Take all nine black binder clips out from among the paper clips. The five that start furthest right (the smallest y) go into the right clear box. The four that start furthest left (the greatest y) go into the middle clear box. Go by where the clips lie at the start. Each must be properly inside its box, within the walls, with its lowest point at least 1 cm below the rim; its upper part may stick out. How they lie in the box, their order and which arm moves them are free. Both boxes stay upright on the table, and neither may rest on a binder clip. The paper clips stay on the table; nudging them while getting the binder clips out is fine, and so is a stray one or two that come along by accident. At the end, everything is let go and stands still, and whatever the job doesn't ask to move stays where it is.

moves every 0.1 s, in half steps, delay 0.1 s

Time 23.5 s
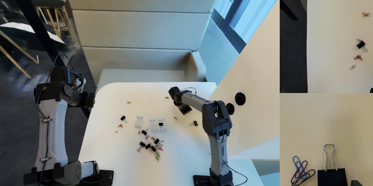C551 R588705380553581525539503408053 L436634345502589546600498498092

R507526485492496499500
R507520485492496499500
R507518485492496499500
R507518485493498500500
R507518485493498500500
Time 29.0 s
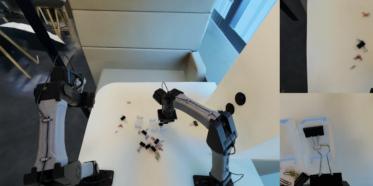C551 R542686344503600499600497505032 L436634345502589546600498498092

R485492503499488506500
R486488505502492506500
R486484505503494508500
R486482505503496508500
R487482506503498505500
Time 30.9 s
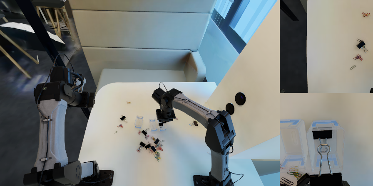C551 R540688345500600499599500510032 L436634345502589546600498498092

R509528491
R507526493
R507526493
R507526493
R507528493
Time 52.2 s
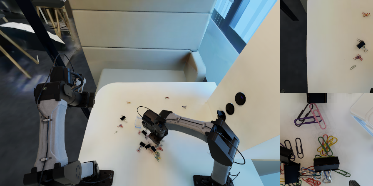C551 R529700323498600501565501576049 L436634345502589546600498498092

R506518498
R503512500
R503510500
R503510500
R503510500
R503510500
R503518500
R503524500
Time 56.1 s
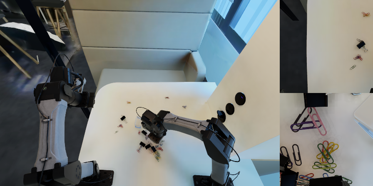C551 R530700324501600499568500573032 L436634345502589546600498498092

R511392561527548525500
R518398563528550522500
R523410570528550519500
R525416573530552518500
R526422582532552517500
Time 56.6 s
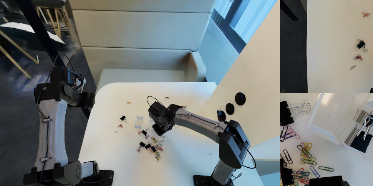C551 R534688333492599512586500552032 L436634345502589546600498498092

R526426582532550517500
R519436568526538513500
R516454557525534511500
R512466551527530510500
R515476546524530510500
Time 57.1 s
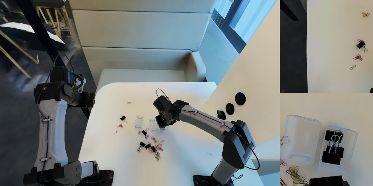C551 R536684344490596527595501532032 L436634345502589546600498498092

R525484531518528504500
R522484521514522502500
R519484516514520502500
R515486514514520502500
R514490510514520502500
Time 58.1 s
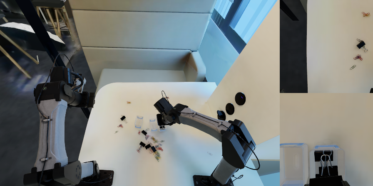C551 R540690348495593536599500513032 L436634345502589546600498498092

R503476505510506503500
R502474503510504503500
R502472503510504503500
R502472503508504501500
R501474504507504503500
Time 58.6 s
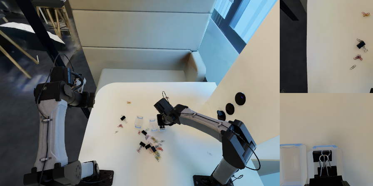C551 R540689348495592538599500512032 L436634345502589546600498498092

R501484504506502501500
R500490503
R500494500
hold
hold
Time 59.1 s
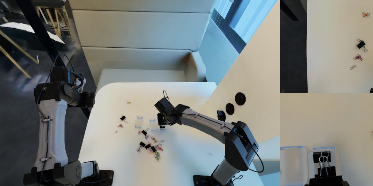C551 R540687349495591540599500511032 L436634345502589546600498498092

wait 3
R500514503
R501524504
R502528503
R506536501
R507538503
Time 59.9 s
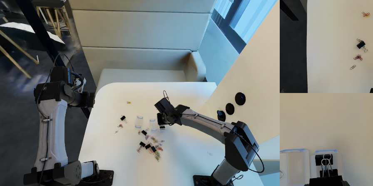C551 R539687350494591542599502511032 L436634345502589546600498498092

R505540504
R507546503492500496500
R507546503492500496500
R506550501491500494500
R505550504491500494500
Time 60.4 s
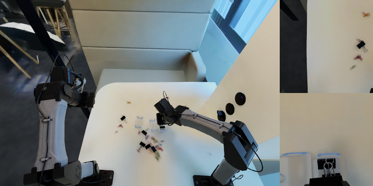C551 R539689351493590543599503511032 L436634345502589546600498498092

R507546503491500494500
R508540501492500496500
R508532501495500496500
R507532500493500497500
R510534497492500496500
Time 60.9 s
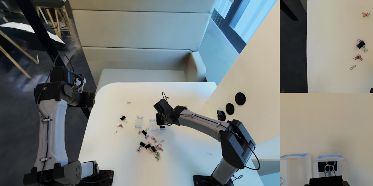C551 R538690351493590543599502511032 L436634345502589546600498498092

R510534497492500496500
R509530499492500496500
R504520499
R499508498
hold
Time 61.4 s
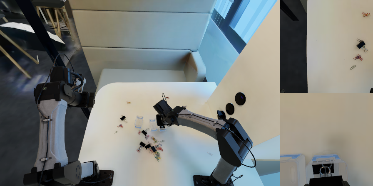C551 R540694351495592540599500510032 L436634345502589546600498498092

hold
R500500500500498500514
R500500500500498500513
R500500500500500500508
hold
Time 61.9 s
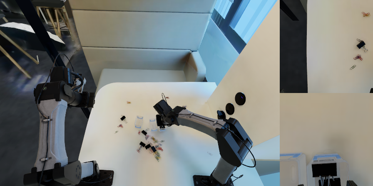C551 R539695351495592540599501511044 L436634345502589546600498498092

hold
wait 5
R492474506
R484448509
R469436490498490501500
R454432474499482506500
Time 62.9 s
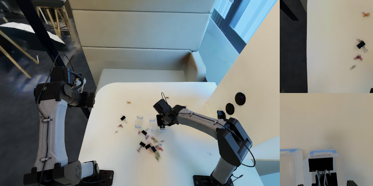C551 R540691350497593537599498511045 L436634345502589546600498498092

R449450446496478505509
R440454430497474507509
R438450431499476508500
R443456427499478508500
R445466426497480507500
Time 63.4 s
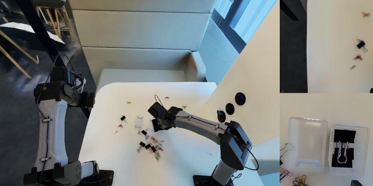C551 R532689337495595529596497526053 L436634345502589546600498498092

R445470423496482508500
R462472446497488507500
R463480448497490507500
R460488440497488507500
R456494431495484503500
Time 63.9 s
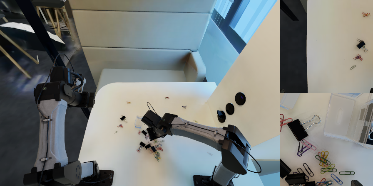C551 R524690325492596525593498537053 L436634345502589546600498498092

R468496444495488503500
R477508457494490502500
R484520464493490500500
R484528464493488497500
R486530466492488496500
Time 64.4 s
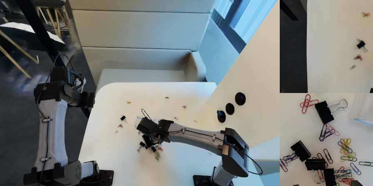C551 R519692317489597521590501544053 L436634345502589546600498498092

R487524472493488497500
R490520480493488497500
R493518483495486496500
R494520485495484496500
R494520487495482496500
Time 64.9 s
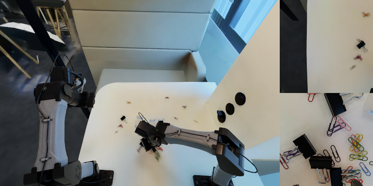C551 R517696315490598518588500548053 L436634345502589546600498498092

R495520486495482496500
R496516488495486496500
R497510490496490498500
R496506491497492500500
R497504492
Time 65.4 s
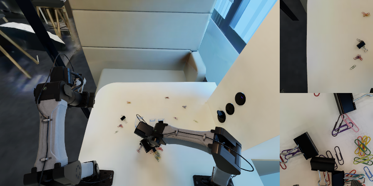C551 R517698314490598515585500553053 L436634345502589546600498498092

R497504492
R499504491
R500504493
R499502496
R498500497
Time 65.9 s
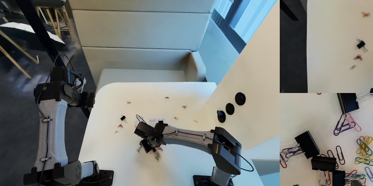C551 R517699314490598514583500555053 L436634345502589546600498498092

hold
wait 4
R497512502501496502500
R496524505501492502500
R501528502500490500500
R509522499498492497500
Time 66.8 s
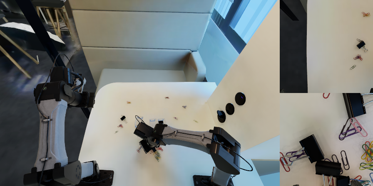C551 R516700314488598515582501557053 L436634345502589546600498498092

R507508500
R504502502
R504502502
R505502504
R505502504
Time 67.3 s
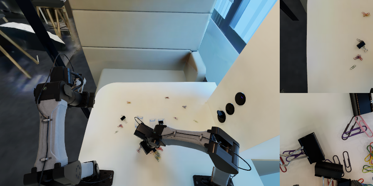C551 R516702313488598514580501560053 L436634345502589546600498498092

R502510503
R501516502
R502520503
R504520502
R502518503
R501518504
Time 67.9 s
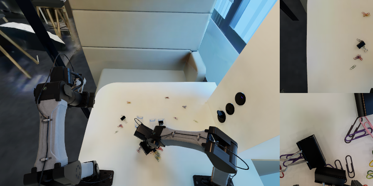C551 R516705313488598514580501561053 L436634345502589546600498498092

R502518503
R504512502
R505506504
R502502503
R502502503
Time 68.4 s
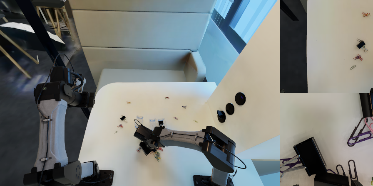C551 R516708314488598514580501561053 L436634345502589546600498498092

R502502503
R502502503
R502502503
R502502503
R502500503
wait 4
R500500500500502500473
R500500500500502500473
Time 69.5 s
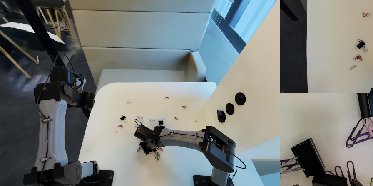C551 R516708314489598514580501560039 L436634345502589546600498498092

R500500500500500500488
R500500500502500499494
R500500500502500499494
R500500500500500500493
R500500500500500500504
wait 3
R492472506500500500506
R482446513
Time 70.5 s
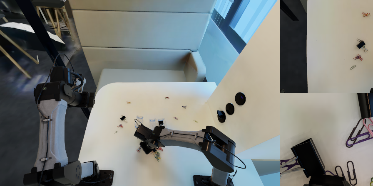C551 R516707314489599513580501560033 L436634345502589546600498498092

R481420526509508509500
R477406541520514520500
R502394558526522523500
R515376576535526524500
R527378596538530522500
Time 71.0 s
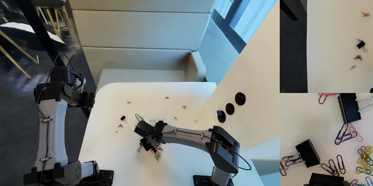C551 R516695319486597520584502554033 L436634345502589546600498498092

R534390603538530519500
R533412604537528518500
R528422598536524516500
R528434583534520513500
R526458567529518509500
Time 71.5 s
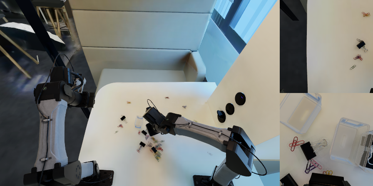C551 R522684337481590540592502539033 L436634345502589546600498498092

R524476554527516507500
R525490541522514504500
R524492534521514502500
R520484528518512502500
R517486520516512501500
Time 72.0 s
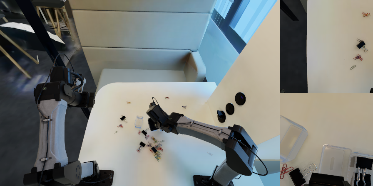C551 R524685345481584551595502532033 L436634345502589546600498498092

R513488515517512503500
R512492513517512503500
R511496509517512503500
R509494509517514503500
R509490506514512502500
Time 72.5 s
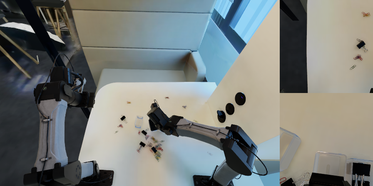C551 R526688347483580558596501527033 L436634345502589546600498498092

R505486504511508502500
R501484502508506501500
R500482500508504501500
R498480501508502501500
R498482501508502501500
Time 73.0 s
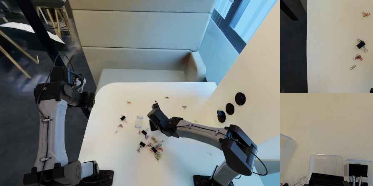C551 R527689348485578560597501524033 L436634345502589546600498498092

R498482501507502503500
R501484502
R501484502
R500488500
R500494500
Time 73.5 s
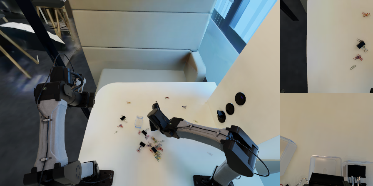C551 R527686348485576563597501523033 L436634345502589546600498498092

hold
hold
hold
R498514501
R500526503
R504528502
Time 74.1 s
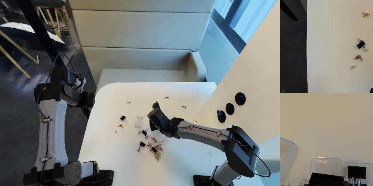C551 R526687348483575564597502523033 L436634345502589546600498498092

R502534503497498495500
R502536506497498495500
R500540507495498493500
R502546506493498493500
R503542505493498493500
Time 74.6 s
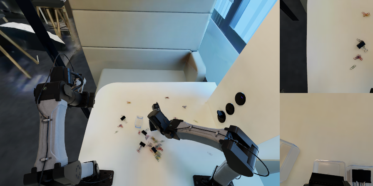C551 R525689349482574565597503523033 L436634345502589546600498498092

R502540506493498493500
R502542506493498493500
R502538506493498493500
R503532505494498495500
R503526505494498495500
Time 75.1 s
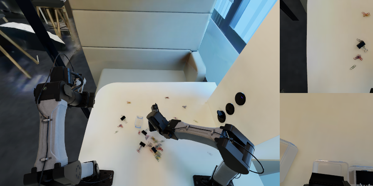C551 R525691349483575564597503523033 L436634345502589546600498498092

R503526505494498495500
R503526505494498495500
R503526505494498495500
R502520503495498496500
R500508503
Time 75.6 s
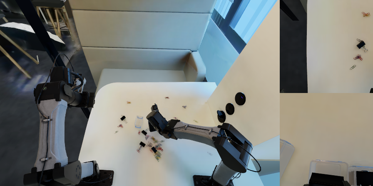C551 R526694350485577562597501523033 L436634345502589546600498498092

hold
hold
R497498502
R497498502
R498496504
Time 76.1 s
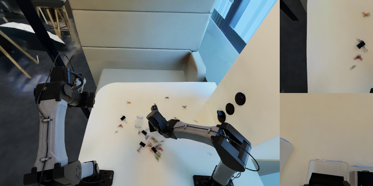C551 R526695350484577562597501524033 L436634345502589546600498498092

R498494504
R498494504
R497494502
R497494502
R498496501
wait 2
R500500500500500500514
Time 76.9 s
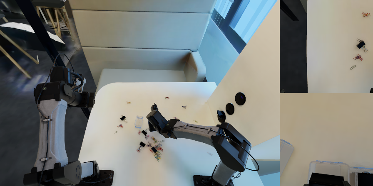C551 R525695350484577562597501524033 L436634345502589546600498498092

R500500500500500500512
R500500500500500500506
hold
hold
hold
